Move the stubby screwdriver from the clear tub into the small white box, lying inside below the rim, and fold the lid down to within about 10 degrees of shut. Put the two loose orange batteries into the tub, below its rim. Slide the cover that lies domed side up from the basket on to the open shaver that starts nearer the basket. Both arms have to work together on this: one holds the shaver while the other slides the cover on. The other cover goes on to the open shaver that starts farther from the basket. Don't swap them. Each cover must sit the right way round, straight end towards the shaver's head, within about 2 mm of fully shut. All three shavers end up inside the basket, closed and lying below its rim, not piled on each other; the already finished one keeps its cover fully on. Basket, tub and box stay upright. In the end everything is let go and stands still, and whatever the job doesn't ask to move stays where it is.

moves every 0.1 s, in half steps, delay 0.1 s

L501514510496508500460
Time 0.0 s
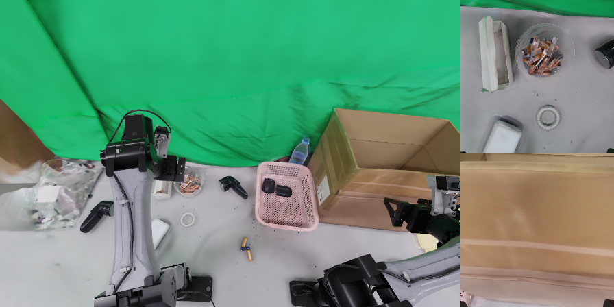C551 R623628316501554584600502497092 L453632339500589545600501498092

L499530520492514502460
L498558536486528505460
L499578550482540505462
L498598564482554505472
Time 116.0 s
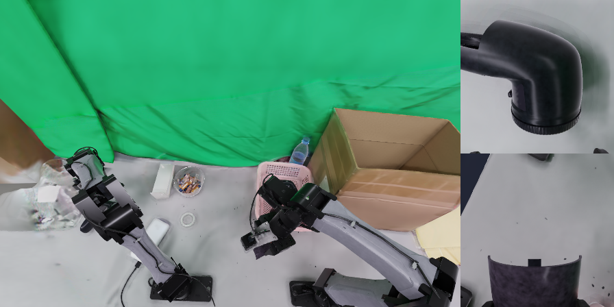C551 R526662294465592480456502590053 L385690334487598486522517596075

L473556510509504509500
L476558507506504508500
L480544507506502506500
L486532507504502506500
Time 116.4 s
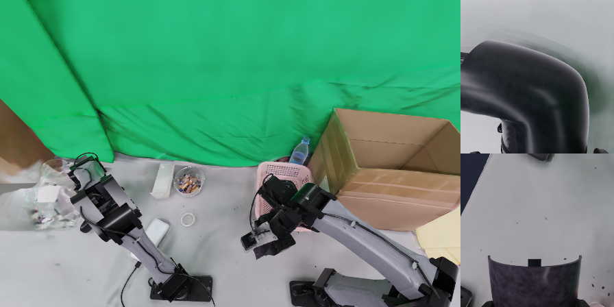C551 R526662294465592480456502590053 L383696334485598488522515596075

L490522505
L494518504
L496516502
L496516502
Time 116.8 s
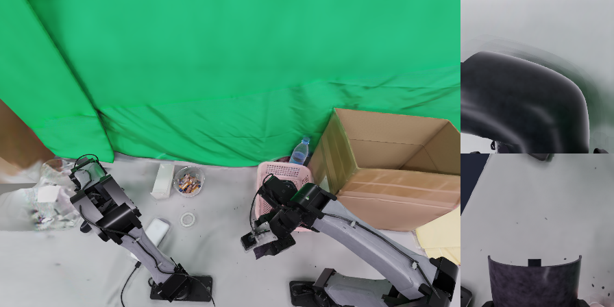C551 R526662294465592480456502590053 L382697335483598489522514597075

L498512500500502502493
L498508500500502502493
L498504500500502500486
L498502500500500500486
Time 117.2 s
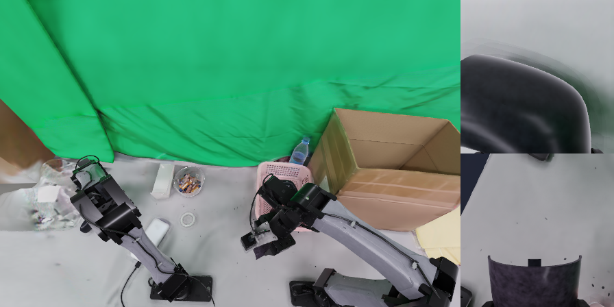C551 R526662294465592480456502590053 L382698335483598490522514596061

L500500500500500500486
L500500500498500500486
L500500498498500500493
L500500498500500500493
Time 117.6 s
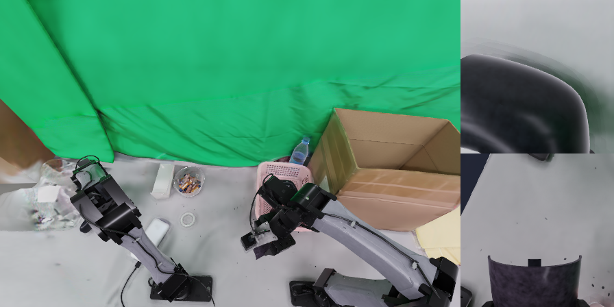C551 R526662294465592480456502590053 L382698335483598490523514596058

L498500500500500500493
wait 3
R506488498510494499500 L498476500
R514474495520490501500 L498454500
R525450488538482502500 L500422500
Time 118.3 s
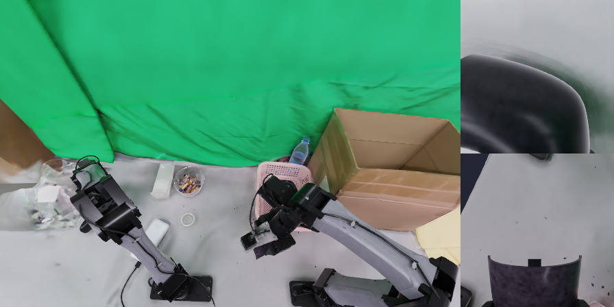C551 R526662294466592482456501590053 L382698335483598490523514596058

R537428480552474501500 L502396498
R545422477568462498500 L522384493502512498490
R553430481578456491500 L545380485504524496490
R552448493581452483500 L585390477511550491490
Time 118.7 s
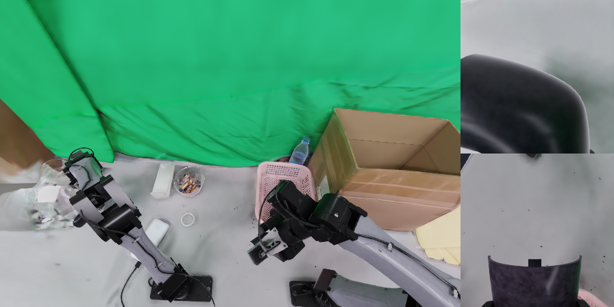C551 R529650291462592506442471576053 L381688336483598490527514595058

R549456509587454479500 L613390481521574491490
R542464527583460479500 L641406479527594488490
R535468540577468479500 L652424489533606488490
R529476544563478482500 L660444498537614490490
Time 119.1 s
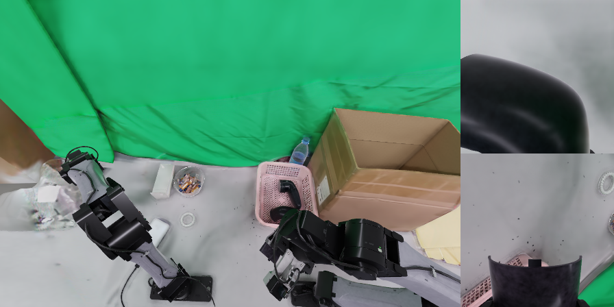C551 R533643290464588530423453544053 L398676330488599504560504580058

R520484539551484485500 L662456502544618491490
R514492529535490490500 L667460504550618495490
R507498520524494495500 L667460508556618497490
R503500514516498497500 L669464506560618496490
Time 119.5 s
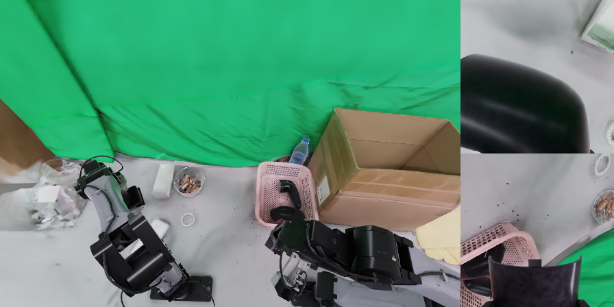C551 R536641294467584543418452530053 L423674326504598521592489536058

R501502510512498499500 L671468503562616496490
R498502508510498501500 L672474499566614494490
R498502508508500502500 L674476495568614492490
R498500506506500502500 L672476489569612488490
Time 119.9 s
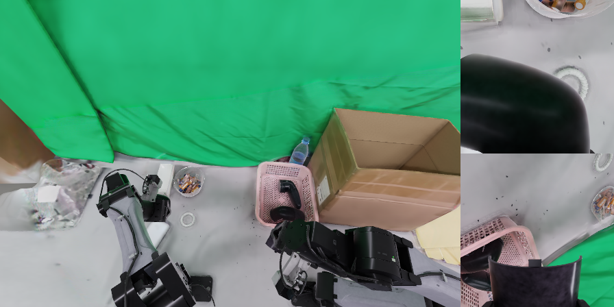C551 R536642294467583545417452528053 L451674322527589536594483472058

R498498504 L671474483569612484490
L669474477569612480490
L667474472569610474490
L660474462568608470490
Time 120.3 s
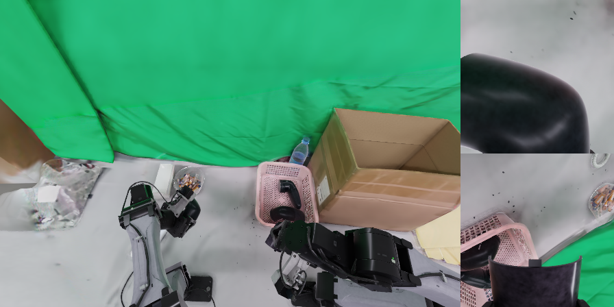C551 R536641295467582547418451527053 L472676318551579535568488428058

L653472452568606466490
L645468441568604462490
L638464433567602456490
L630462424565598452490
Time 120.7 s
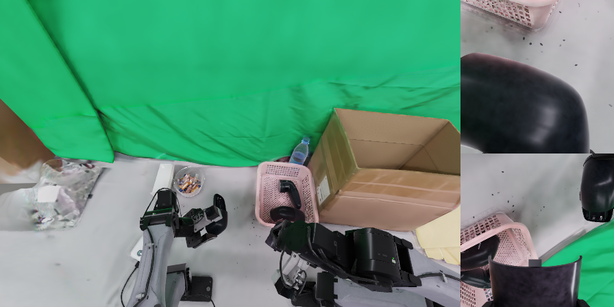C551 R536641295467582547418451527053 L496678307577563513512506401058

L621462418563596450490
L604460425555584450490
L588458434547572453490
L567458454537554458490
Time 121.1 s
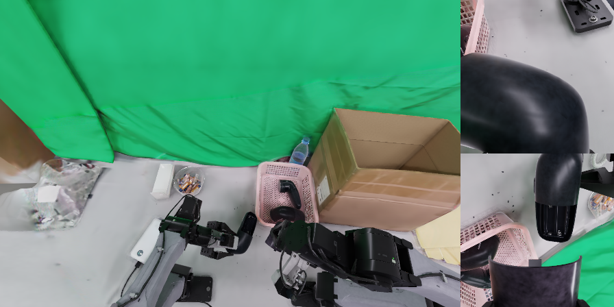C551 R536641295467582547418451527053 L510678296585552491475526407058

L552460463528542462490
L535462478518526469490
L523464483510516475490
L515468483505512478490
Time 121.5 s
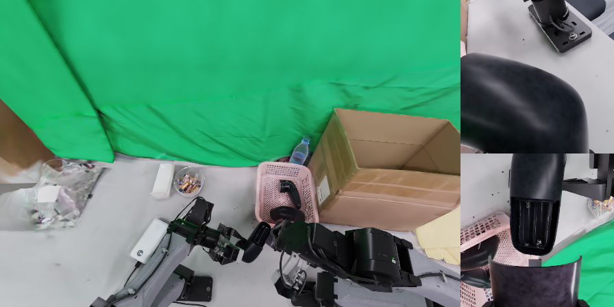C551 R536641295467582547418451527053 L515676294587547485464539415058

L513470481501510480490
L511470479501510482490
L511470479499510482490
L509472483499508484490
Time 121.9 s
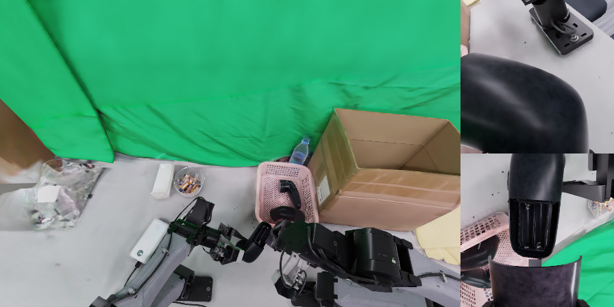C551 R536641295467582547418451527053 L516675293588544484464541416058

L507478488499506486490
L505486490497504490490
L504492494498502496490
L502496498
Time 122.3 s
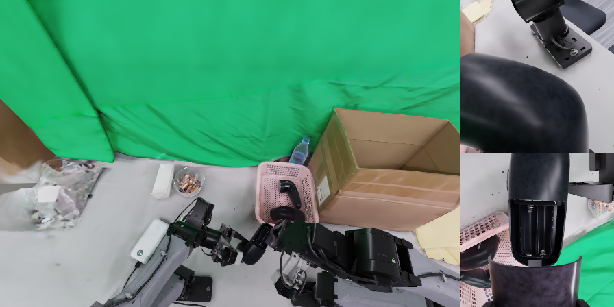C551 R536641295467582547418451527053 L516673291590539481464543417058

hold
hold
hold
hold
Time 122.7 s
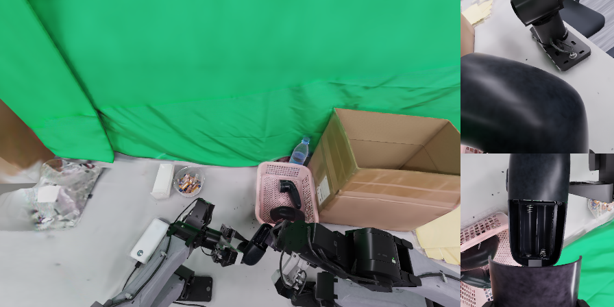C551 R536641295467582547418451527053 L516673291590539481464542417058

hold
R495516512
R490532527498500504500
R483542541498500506500
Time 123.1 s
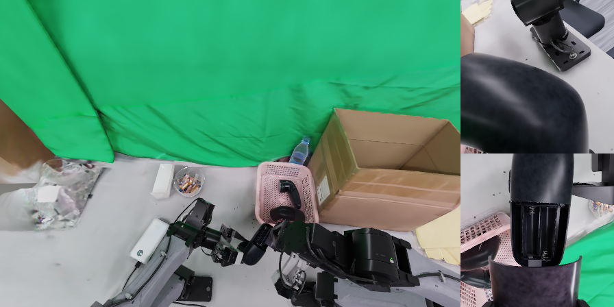C551 R536645296469583546416453529053 L516673291590539481464542417058

R473538546501498512500
R462526538503494514500
R462518530503492514500
R467502520503494514500
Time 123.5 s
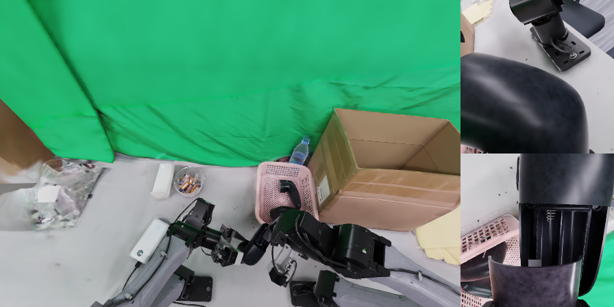C551 R535653302469583546417453530053 L516673291590539481464542417058

R475494514503496512500
R481490509503496510500
R484492507502498508500
R488494507502498506500
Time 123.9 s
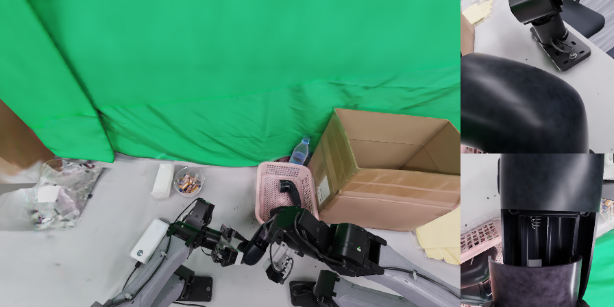C551 R533653303466582546418450529053 L516673291590539481464542417058

R490494507
R492494504
R494496502
hold
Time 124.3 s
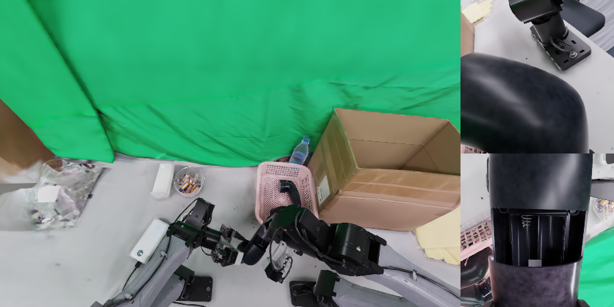C551 R532652304464581546419449528053 L516673291590540481464542417058

hold
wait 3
R500502496502502502500
R498502494
R495506488504504502500
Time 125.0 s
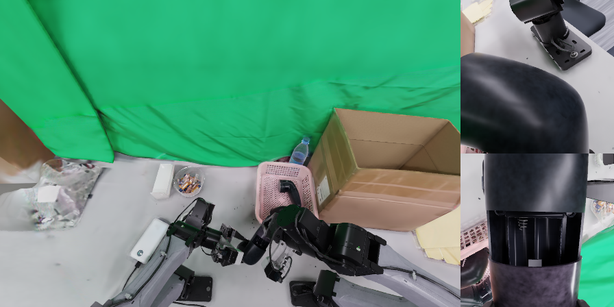C551 R531653303464581546419448527053 L516673292590540482464542417058

R491504483504504504500
R491506483506508502500
R493506488506510502500 L500496500500502498490
R491508485504510502500 L502492502502502496490
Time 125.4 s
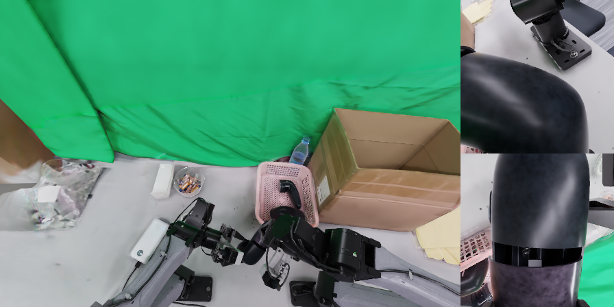C551 R530654300464580547418448525053 L516673291590540481464542417058

R487514477498506502500 L504486506502502494490
R484518473492502502500 L507480510503500492490
R480520467486496503500 L509474513505500490490
R480520465480492505500 L509472515507500488490
